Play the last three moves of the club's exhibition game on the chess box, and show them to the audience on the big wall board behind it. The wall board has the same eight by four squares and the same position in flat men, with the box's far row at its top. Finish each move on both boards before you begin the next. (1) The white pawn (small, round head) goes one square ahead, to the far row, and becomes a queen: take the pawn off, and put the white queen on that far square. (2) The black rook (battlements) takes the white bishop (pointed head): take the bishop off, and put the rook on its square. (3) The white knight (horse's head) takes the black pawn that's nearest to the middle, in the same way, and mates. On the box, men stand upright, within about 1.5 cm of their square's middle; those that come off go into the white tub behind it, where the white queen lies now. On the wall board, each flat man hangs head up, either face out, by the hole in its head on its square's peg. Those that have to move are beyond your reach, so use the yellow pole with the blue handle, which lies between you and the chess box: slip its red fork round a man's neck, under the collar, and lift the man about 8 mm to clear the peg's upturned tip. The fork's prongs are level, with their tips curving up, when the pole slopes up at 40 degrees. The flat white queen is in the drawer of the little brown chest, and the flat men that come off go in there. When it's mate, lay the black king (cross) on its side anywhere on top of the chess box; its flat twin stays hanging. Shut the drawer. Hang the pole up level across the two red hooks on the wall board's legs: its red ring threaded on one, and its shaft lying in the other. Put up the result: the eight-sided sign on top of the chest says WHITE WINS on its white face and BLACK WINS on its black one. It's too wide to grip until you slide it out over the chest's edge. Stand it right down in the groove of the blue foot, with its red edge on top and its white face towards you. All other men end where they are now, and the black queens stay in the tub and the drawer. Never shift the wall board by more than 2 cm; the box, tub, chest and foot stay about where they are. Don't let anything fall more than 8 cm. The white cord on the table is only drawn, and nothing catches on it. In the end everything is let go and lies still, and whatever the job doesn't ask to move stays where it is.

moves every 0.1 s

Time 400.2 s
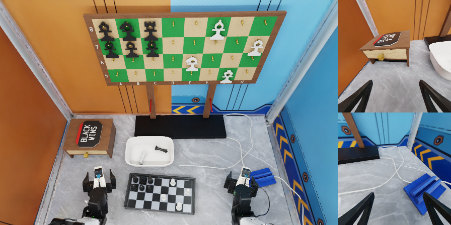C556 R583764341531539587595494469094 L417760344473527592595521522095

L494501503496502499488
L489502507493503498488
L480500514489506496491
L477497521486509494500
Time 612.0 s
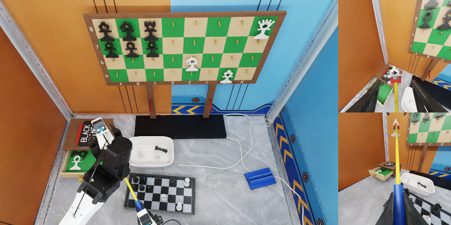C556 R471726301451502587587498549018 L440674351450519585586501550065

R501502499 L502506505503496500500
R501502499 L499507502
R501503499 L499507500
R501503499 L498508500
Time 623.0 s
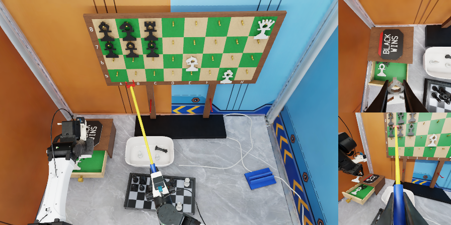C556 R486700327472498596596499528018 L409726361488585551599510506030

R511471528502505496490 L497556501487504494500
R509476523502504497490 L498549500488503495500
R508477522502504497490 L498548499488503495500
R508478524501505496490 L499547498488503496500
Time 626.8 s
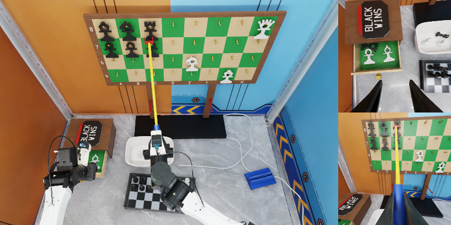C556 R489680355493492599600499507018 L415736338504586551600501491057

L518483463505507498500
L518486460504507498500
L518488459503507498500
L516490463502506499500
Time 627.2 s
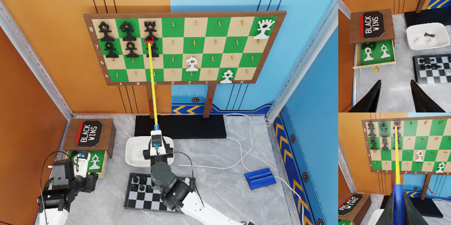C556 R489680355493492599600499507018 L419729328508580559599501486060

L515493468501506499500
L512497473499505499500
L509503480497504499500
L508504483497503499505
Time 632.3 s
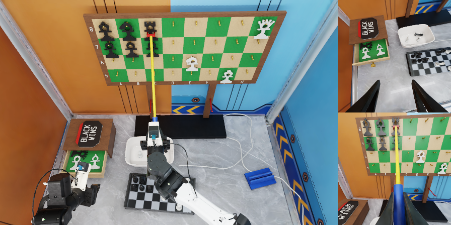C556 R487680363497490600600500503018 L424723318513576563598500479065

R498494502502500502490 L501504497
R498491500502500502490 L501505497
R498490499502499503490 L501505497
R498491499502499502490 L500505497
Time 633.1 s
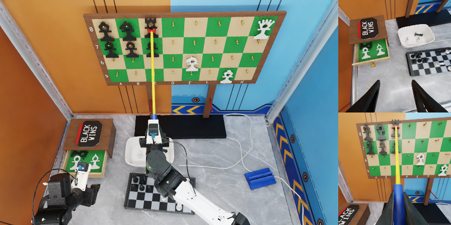C556 R487677364498488599600503502018 L424723318513576563598500479065

R498500499 L501505497
R498500499 L501505497
R498500499 L501504497
R498500499 L501504497
R498500499 L501505497
R498500499 L500504497
L501505497
L501505497
L501504497
L500505498
L501504497
L501505497
R498499496500500501490 L501504497
R495499493 L501504497
R495499491 L501505497
R493499490500501502490 L501504497
R494498489 L500504497
R495498490 L501504497
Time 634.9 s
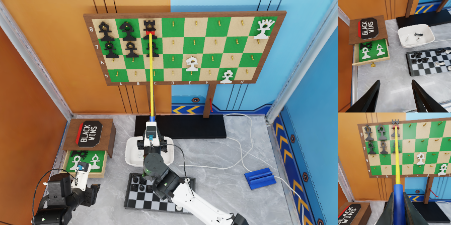C556 R485677361499488599600503502018 L424723318513576563598500479065

R496498491 L501504497
R497498491500501502490 L501504497
R496497489500502502490 L501504497
R495497486499502502490 L501504497
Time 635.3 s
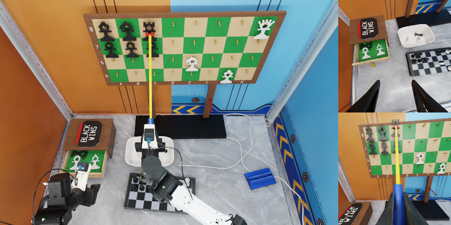C556 R484677359500488599600504500018 L424723318513576563598500479065

R494496484499502502490 L501504497
R494497483499502502490 L500504497
R497500477 L501504497
R499502471 L501504497
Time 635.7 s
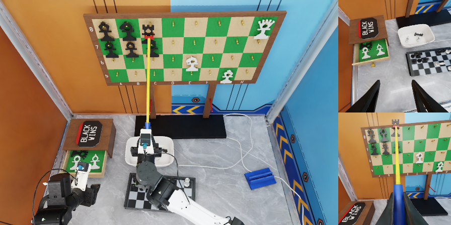C556 R481677354502489599600506499018 L424723318513576563598500479065

R517503473500502501490 L501504498
R536499477500504500490 L500504498
R541489484501504502490 L501504498
R549481490502505503490 L501504497
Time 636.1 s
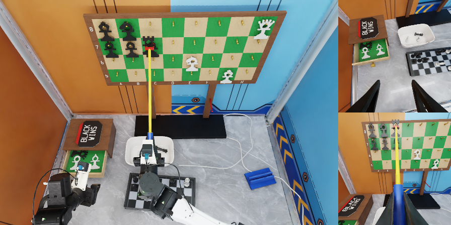C556 R485680347502491600600503498018 L424723318513576563598500479065

R552484495501504502490 L501504497
R550494498499504499490 L500504497
R549498499499503498490 L501504497
R546500499498502497490 L501504497
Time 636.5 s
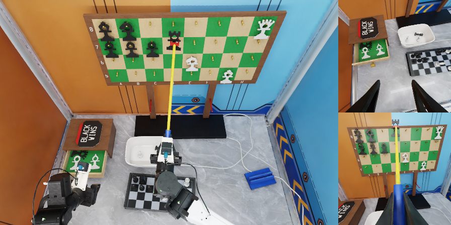C556 R501677347510490599599504491018 L424723318513576563598500479065

R544503498498502497490 L501504497
R545502498498502497490 L500504497
R545503498498501497490 L501504497
R544504498497501497490 L501504497
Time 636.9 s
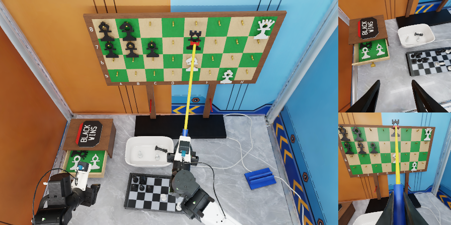C556 R516677348515490598599502485018 L424723318513576563598500479065

R544504499497501498490 L501504497
R542505499497501498490 L501504497
R538507500497500498490 L501504497
R526503506 L501504497
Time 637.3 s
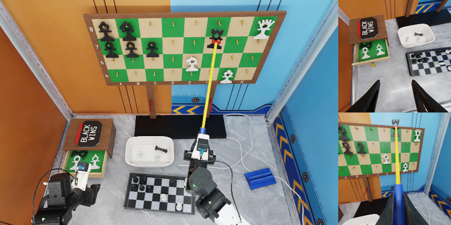C556 R530675349520491598598501480018 L424723318513576563598500479065

R514500511499498499490 L500504497
R505498513499497500490 L501504497
R500496511500497500490 L501504497
R498496511500496500490 L501504497
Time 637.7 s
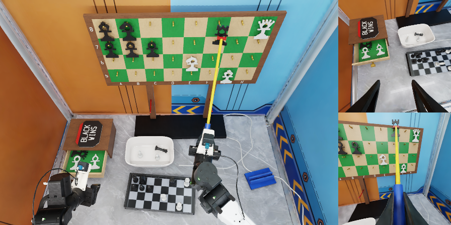C556 R533675352520491597598500479018 L424723318513576563598500479065

R498498510499497500490 L500503497
R498498510499497500490 L500504497
R498498510 L501504497
R498499509 L501504497
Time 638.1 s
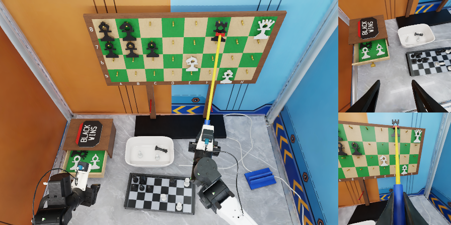C556 R533673355520490598598500480018 L424723318513576563598500479065

R499500506 L501504497
R501501503499499501490 L501504497
R502502501 L501504497
R503501500 L501504497
R502501500 L500504497
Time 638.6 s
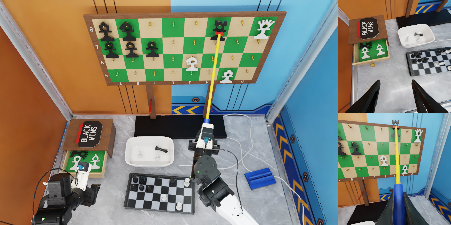C556 R533674357520490598598499480018 L424723318513576563598500479065

R502501500 L501504497
L501504497
L501504497
R501501500 L500504497
L501503497
L501504497
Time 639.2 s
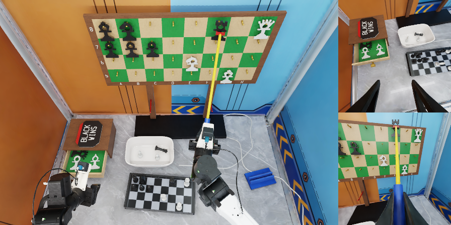C556 R533674357520491598598500480018 L424723318513576563598500479065

L501503497
L500504497
L501504497
L501504497
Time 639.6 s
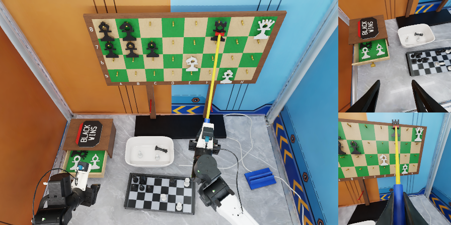C556 R533674357519492598598500481018 L424723318513576563598500479065

R501498499 L501504497
R502498498 L501504497
R502498498 L501504497
R502497498 L500503497
R501497498 L500503498
R502498501 L500503498
R502499505500501500490 L501503498
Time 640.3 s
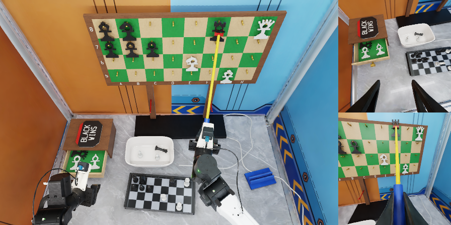C556 R533675357519492598598500481018 L424724318513577563598500479065

R502499507 L501503498
R502498509 L501503498
R500501511 L501503498
R499504512 L500503498
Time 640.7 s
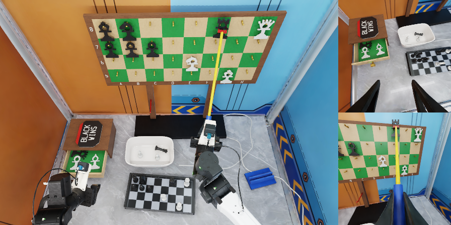C556 R535673359520491598598501480018 L424724318513577563598500479065

R498505509 L500503498
R498503509500500498490 L500502498
R498502509 L501502498
R498501508 L501502498
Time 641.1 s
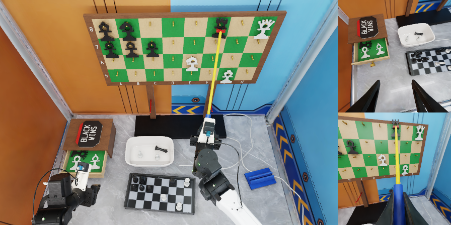C556 R535674362519492598598500480018 L424724318513577562598500479065

R499500506 L501502499
R499499503 L500502499
R499498502 L500502499
R499498502 L500502499
R499499502 L501502499
R499499502 L501502499
R499499502 L500502499
R499499502 L500502499
R499499502 L500502499
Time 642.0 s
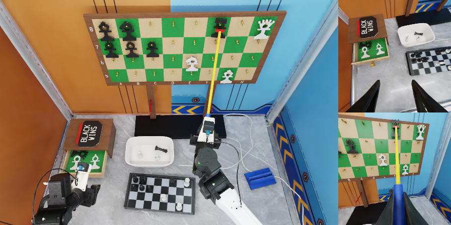C556 R535675362519492598598500481018 L424724318513577562598500479065

R499499502 L501502499
R500498501 L500502499
R500497500 L500502499
R501496499 L500502499
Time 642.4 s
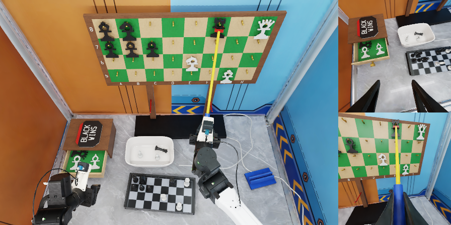C556 R534675363519492598598499481018 L424724318513577562598500479065

R501497499 L501502499
R501498499 L501502499
R501498499 L500502499
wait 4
R500500498500501501490
R499503497499503501490
R498505497499503500490
R497506498498503500490
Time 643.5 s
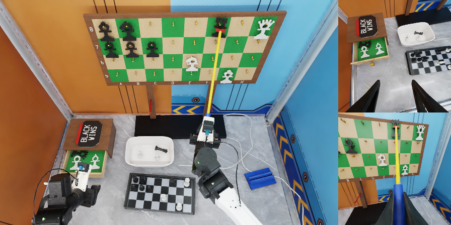C556 R535675363521492598598499479018 L424724317514577562598500479065

R495508498498504500490
R493510497497504500490
R494509497498503500490
R496508497498503500490
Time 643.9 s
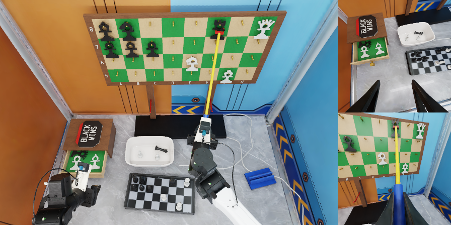C556 R533677363522493597597498477018 L424724317514577562598500479065

R496509497498504500490
R496509497498503500490
R495508498
R495506499498500499490
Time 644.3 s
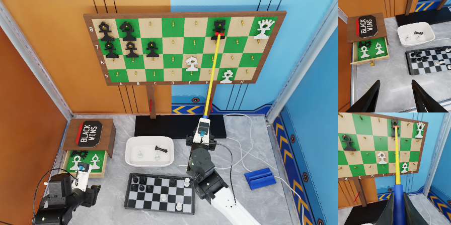C556 R532677362524494597597498476018 L424724317514577562598500479065

R496505499
R496505499
R496505499
R496505499
R496505499
R496505499
R496505499
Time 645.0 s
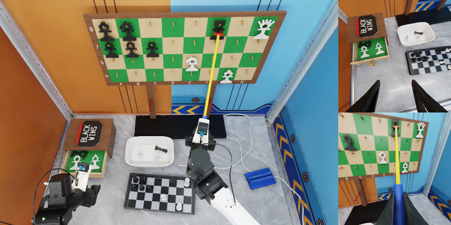C556 R532678362523494597597498476018 L424724317514577562598500479065

R498504499
R500504500
R501503500
R501503500
R501503500
R501503500
R501503500
R501503500
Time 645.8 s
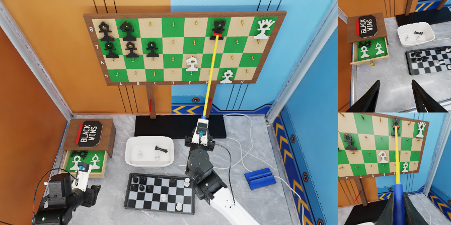C556 R531678362524494597597498476018 L424724317514577562598500479065

R501503500
R500502500
hold
hold
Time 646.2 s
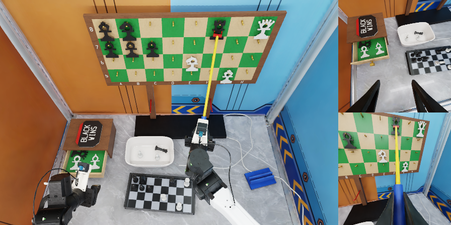C556 R531678362524495597597497476018 L424724317514577562598500479065

hold
R499501496500502501490
R499500493500504501490
R496500490500504501490
R496499489500504501490
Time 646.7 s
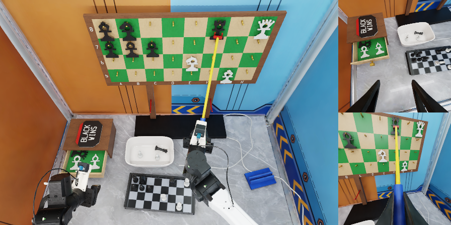C556 R530679360526495596596497474018 L424724317514577562598500479065

R496499489500504502490
R496498488500505502490
R496498488500505502490
R496498487500504502490
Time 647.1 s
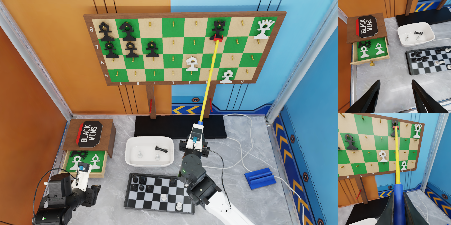C556 R527678356529495596596499471018 L424724317514577562598500479065

R497500492
R498501497500500501490
R503503489500501501490
R505505479
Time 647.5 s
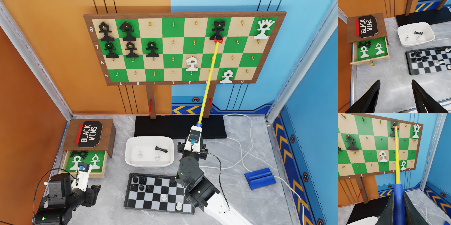C556 R526678354530496595595499470018 L424724317514578562598500479065

R494514475500496500490
R483518474501491500490
R484513482503491501490
R480517489503490501490
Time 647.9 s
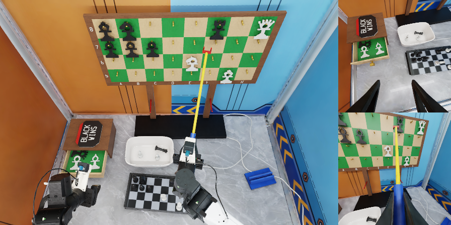C556 R521685348524497597597496476018 L424724317514578562598500479065

R477519494502489501490
R474521496502487501490
R469523497502485500490
R468527499501485500490
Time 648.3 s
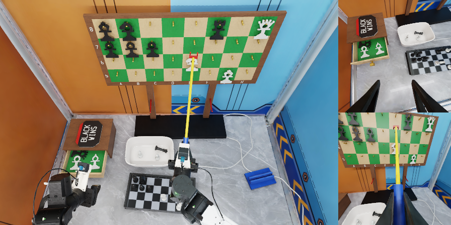C556 R514690346514496599599497486018 L424724317514578562598500479065

R464531499501484499490
R461533498501482499490
R466528497501484500490
R463520501503484502490
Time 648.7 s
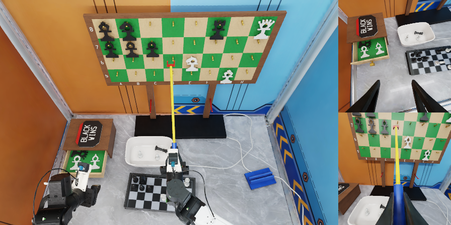C556 R504700346500497600600494500018 L424724317514578562598500479065

R463511504504486504490
R469505504504489505490
R477496509505494506490
R486485513506499507490
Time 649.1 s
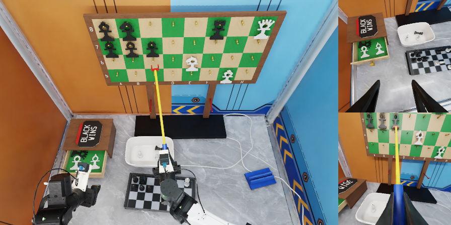C556 R495705349493497600600494507018 L424724317514578562598500479065

R492480514506501508490
R495484512505502507490
R497488510503502505490
R497491510503502504490
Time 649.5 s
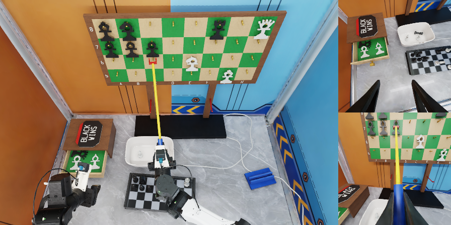C556 R491701352493493600600498507018 L424724317514578562598500479065

R498493509503503504490
R500495509502503503490
R500497506501501502490
R498498502501499501490
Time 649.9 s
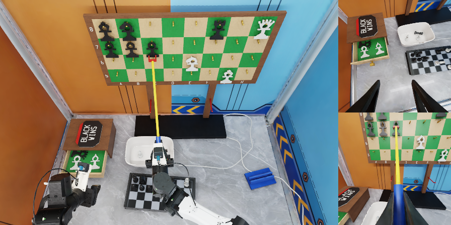C556 R489701354494492600600499506018 L424724317514578562598500479065

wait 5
R499499505
R497499508
R496498511501501502490
R496498512
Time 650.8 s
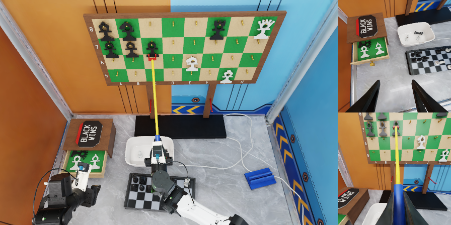C556 R488701356495492600600500505018 L424724317514578562598500479065

R497498509
R499499508
R499499508
R498500508
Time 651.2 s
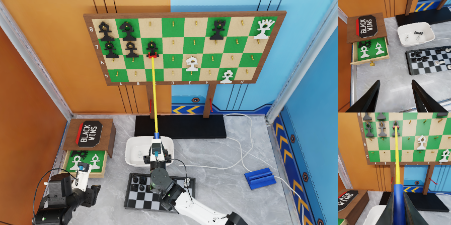C556 R488700358496491600600501504018 L424724317514578562598500479065

R497501509501500501490
R496502509
R496502508
R498500505
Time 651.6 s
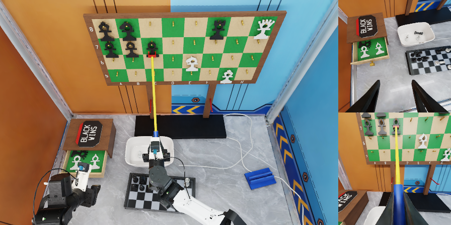C556 R487702360497491600600500503018 L424724317514578562598500479065

R500497503
R500496502
R500496502
R500496502
R500496502
R500497501
R500497501
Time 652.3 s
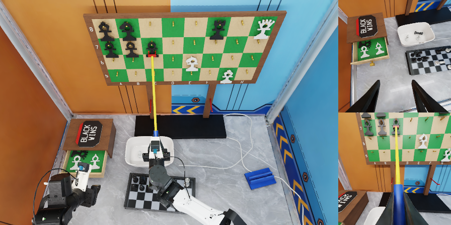C556 R487701361497491600600501503018 L424724317514578562598500479065

R500498501
R500498501
R500498501
R500498501
R500498501
R500498501
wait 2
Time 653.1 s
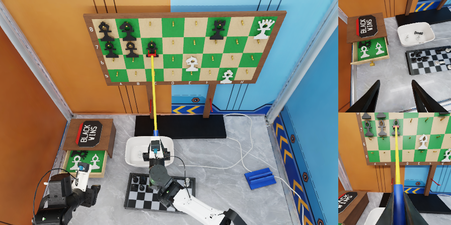C556 R487701361496490599600501504018 L424724317514578562598500479065

hold
hold
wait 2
R498501504500501500490
R498502508
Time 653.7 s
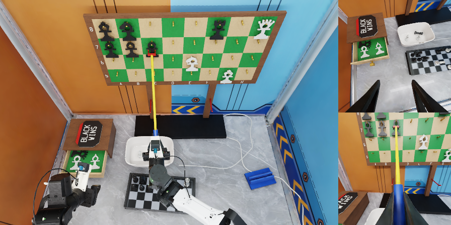C556 R486700362496490599600502504018 L424724317514578562598500479065

R498502508
R499500505500501500490
R499495502501501501490
R498493500
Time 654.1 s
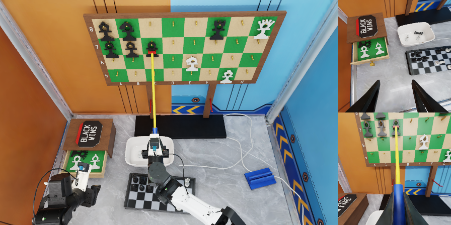C556 R486700364497489599600503503018 L424724317514578562598500479065

R498493499
R498495499501500501490
R498496499
R498498498
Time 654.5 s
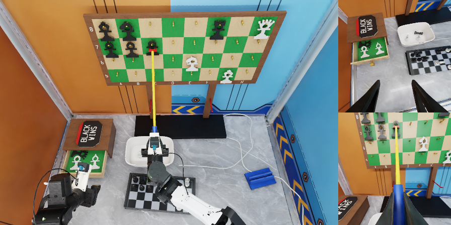C556 R486698364497488599600504503018 L424724317514578562598500479065

R498498498
R498499498
R498499498
R498500498
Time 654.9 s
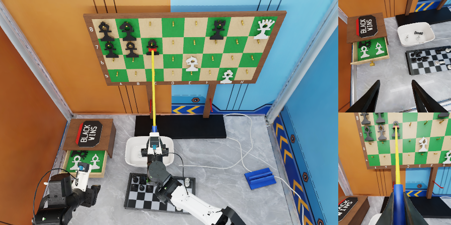C556 R486698364497487599600504503018 L424724317514578562598500479065

R498501498
R498501498
hold
R497500495 L500485506503497503500
R494500491499501500490 L501472512506494506500
R495500492 L500471512506494505500
R495500491 L499464513507490506500
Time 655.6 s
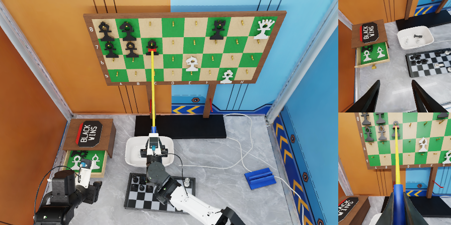C556 R485697363497487599600505503018 L426719320510575565598504480065

R495501492 L498463513507488506500
R497501492499502500490 L500459515508487507500
R497501492 L499456516509485507500
R497500491499502501490 L497456516509483507500
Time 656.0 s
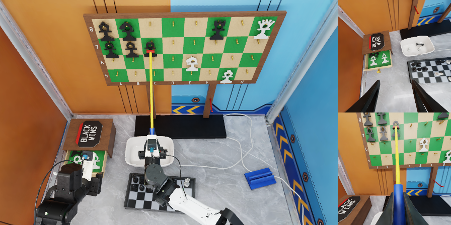C556 R483697361498488599600505503018 L429707325502570571598511487065

R497500491 L496455517510482507500
R496499490499503501490 L496456517511481506500
R496499488499503501490 L496457518513479506500
R496499488499503501490 L494464514512481505500
